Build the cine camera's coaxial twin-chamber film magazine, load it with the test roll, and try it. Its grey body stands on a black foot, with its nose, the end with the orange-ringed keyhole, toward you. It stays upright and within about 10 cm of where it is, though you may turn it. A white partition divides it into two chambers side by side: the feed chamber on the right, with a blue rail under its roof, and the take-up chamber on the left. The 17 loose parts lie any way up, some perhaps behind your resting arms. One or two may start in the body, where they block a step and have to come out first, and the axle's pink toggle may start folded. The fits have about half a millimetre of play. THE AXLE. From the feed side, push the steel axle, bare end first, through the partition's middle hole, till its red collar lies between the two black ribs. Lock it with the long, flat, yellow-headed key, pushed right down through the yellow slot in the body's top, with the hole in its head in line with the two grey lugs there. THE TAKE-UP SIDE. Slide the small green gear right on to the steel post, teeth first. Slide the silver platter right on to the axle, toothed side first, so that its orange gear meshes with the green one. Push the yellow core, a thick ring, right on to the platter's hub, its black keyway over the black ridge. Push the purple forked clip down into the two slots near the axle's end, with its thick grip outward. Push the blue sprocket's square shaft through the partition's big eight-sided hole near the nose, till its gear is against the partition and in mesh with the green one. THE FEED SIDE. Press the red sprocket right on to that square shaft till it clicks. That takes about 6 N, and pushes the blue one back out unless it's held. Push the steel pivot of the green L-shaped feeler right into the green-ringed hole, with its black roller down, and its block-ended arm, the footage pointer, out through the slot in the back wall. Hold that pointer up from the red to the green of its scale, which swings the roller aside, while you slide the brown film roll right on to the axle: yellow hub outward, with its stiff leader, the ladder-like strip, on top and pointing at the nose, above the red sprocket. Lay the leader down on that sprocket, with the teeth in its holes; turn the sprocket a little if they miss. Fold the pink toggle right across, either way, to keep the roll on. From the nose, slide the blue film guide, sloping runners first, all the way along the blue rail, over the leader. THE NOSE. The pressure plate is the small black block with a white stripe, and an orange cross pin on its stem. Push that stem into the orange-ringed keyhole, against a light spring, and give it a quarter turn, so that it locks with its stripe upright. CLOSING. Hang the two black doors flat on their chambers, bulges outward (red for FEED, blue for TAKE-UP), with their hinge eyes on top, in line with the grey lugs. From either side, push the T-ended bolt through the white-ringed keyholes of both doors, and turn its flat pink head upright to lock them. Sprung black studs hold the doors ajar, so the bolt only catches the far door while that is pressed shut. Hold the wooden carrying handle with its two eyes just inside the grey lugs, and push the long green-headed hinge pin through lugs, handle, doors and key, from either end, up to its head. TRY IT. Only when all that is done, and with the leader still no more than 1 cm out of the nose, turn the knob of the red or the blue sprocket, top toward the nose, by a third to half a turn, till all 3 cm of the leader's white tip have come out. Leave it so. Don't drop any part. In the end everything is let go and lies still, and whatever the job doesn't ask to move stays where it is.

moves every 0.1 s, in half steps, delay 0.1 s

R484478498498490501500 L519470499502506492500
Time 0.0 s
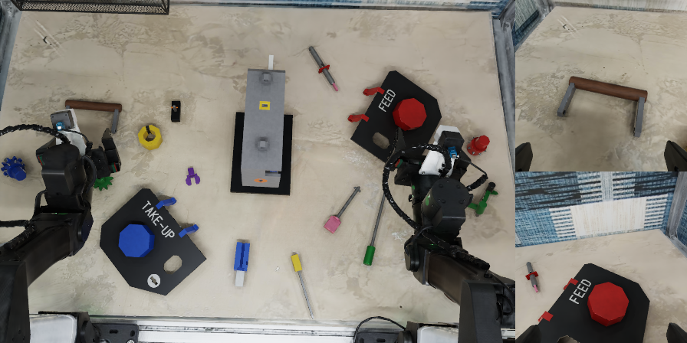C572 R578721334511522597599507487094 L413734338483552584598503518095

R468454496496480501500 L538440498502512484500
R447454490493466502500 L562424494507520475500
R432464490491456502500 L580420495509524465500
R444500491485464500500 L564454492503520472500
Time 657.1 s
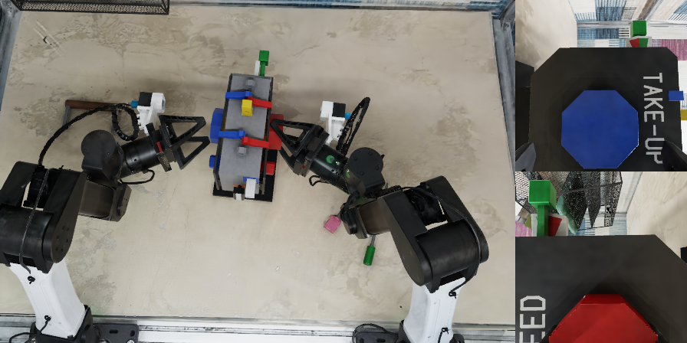C572 R506721337417501557501600500062 L475720335593500537500400500090

R498500501500502500507
hold
R502492499
R501494498
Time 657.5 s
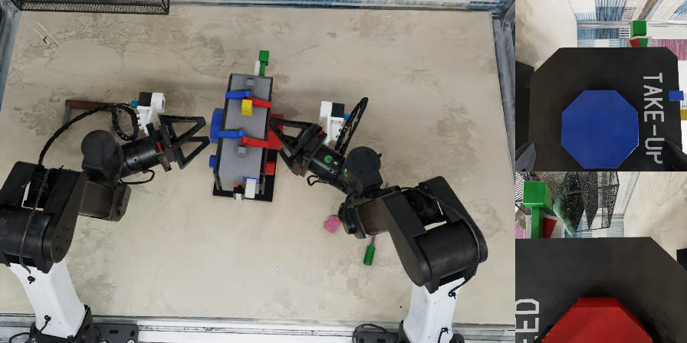C572 R506722337418502558502600500070 L475720335593500537500400500090

R501494498
R501494498
R501494498
R501494498
R501494498501498502520
R501496498501498502520
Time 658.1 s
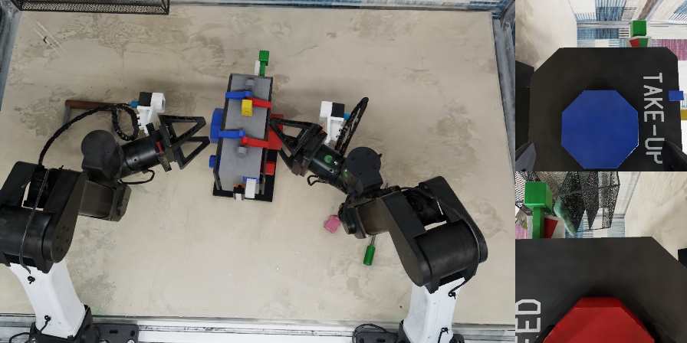C572 R506721337418501558501600500078 L475720335593500537500400500090

R501498498500498500511
hold
hold
hold
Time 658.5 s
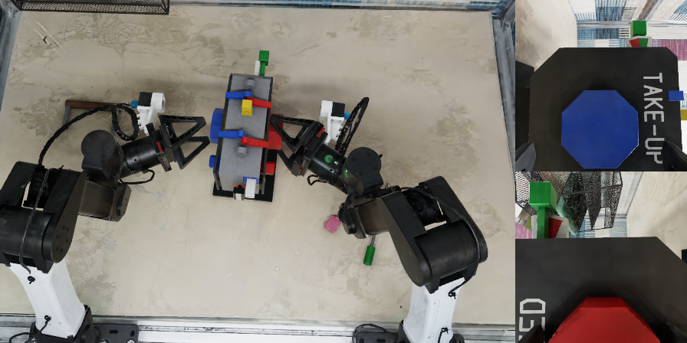C572 R506720337418501557501600500089 L475720335593500537500400500090

hold
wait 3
R512502495
R523502492
R529502485
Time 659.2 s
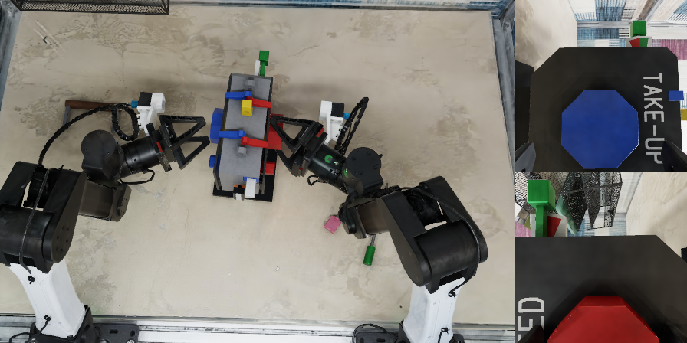C572 R506721336418501557501600499089 L475720335593500537500400500090

R529498483
R523488483
R519482484508500502500
R519480484508500502500
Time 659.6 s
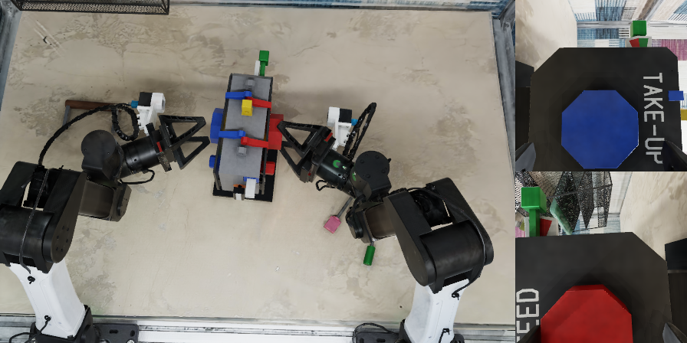C572 R510723334418504557502600496089 L475720335593500537500400500090

R518482486508500502500
R518480486508500502500
R513480489510500503500
R508482492508500502500
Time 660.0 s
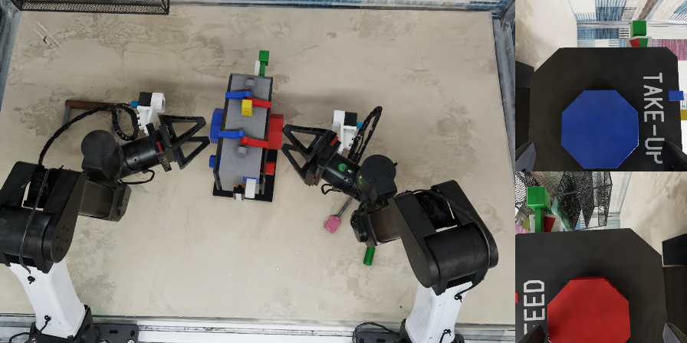C572 R513723333418504557502600496089 L475720335593500537500400500090

R505482495508500502500
R505482497508502502500
R505482497508502502500
R505484497508502502500
